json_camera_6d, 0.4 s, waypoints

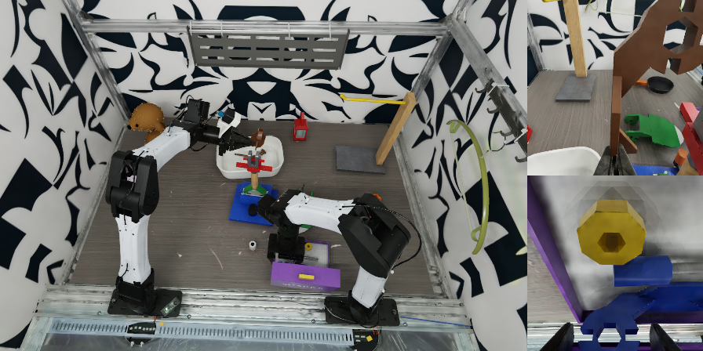R 61 263 889, -4 81 58, 99 10 -7, 55. L -41 -103 921, 98 19 8, -12 84 -54, 5. Camera 925, 0 -57 -82
{"right": {"position": [0.061, 0.263, 0.889], "rotation": [0.115, -0.572, 0.812, 0.993, 0.101, -0.069], "gripper": 0.055}, "left": {"position": [-0.041, -0.103, 0.921], "rotation": [0.166, -0.515, -0.841, -0.116, 0.837, -0.535], "gripper": 0.005}}

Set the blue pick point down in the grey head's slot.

{"right": {"position": [0.061, 0.263, 0.889], "rotation": [0.115, -0.572, 0.812, 0.993, 0.101, -0.069], "gripper": 0.056}, "left": {"position": [-0.083, -0.087, 0.988], "rotation": [0.623, -0.477, -0.620, 0.058, 0.818, -0.572], "gripper": 0.000}}
